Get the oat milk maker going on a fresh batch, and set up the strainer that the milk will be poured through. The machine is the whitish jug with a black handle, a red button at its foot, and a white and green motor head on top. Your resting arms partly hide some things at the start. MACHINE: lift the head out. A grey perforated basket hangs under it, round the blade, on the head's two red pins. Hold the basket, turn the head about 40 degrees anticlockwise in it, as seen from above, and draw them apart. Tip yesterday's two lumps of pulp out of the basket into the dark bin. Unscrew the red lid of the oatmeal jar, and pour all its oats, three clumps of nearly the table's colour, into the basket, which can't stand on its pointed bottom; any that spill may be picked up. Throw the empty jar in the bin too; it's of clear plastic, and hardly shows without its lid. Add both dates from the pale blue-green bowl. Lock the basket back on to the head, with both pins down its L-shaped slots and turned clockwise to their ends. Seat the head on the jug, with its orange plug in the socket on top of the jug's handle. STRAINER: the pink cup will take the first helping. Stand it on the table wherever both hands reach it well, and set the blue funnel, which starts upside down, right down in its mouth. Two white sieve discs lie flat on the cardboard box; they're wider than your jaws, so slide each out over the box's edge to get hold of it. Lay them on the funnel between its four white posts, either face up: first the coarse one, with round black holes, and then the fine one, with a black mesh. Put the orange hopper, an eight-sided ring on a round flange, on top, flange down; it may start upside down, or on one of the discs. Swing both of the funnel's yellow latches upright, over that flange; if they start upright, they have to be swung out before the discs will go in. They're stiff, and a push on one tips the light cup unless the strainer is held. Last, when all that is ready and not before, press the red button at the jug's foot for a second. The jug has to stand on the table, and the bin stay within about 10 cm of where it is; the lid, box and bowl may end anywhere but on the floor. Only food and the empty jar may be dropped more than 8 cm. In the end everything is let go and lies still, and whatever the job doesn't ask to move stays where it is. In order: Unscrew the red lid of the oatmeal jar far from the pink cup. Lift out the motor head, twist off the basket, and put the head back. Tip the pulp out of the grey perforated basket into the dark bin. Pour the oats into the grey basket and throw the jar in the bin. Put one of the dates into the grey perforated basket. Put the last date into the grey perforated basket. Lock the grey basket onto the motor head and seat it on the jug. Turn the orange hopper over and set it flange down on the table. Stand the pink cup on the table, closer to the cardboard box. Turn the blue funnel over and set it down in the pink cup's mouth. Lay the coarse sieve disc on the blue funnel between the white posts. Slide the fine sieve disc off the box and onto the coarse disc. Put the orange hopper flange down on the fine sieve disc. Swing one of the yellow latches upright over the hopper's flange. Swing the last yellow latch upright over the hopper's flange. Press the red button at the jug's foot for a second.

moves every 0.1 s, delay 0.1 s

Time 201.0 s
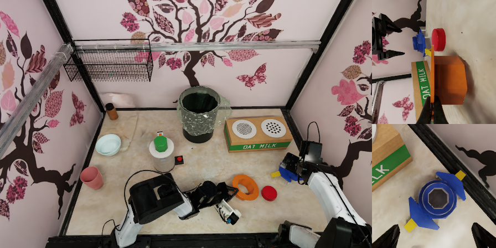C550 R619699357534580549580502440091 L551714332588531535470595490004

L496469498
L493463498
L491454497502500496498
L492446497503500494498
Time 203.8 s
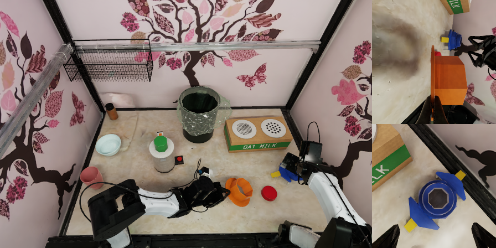C550 R619699357534580549580502440091 L539703328585545529545411507004

L476462503502507482498
L477461501506510483498
L490457501509510483498
L490459500511511484498
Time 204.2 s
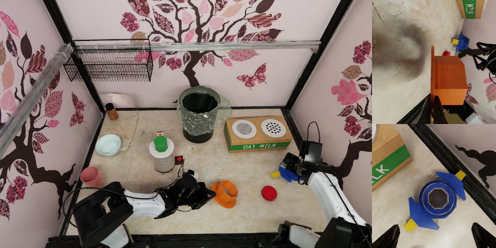C550 R619699357534580549580502440091 L525707328585547524544412519004

L487463499511512485498
L477469499511512486498
L487467501512511486498
L487469499513512487498
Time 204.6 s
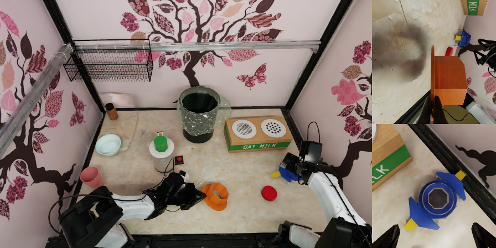C550 R619699357534580549580502440091 L515708326587546518543412519004

L484471497513513487498
L475475497513513488498
L484473498513512489498
L485474498514513489498
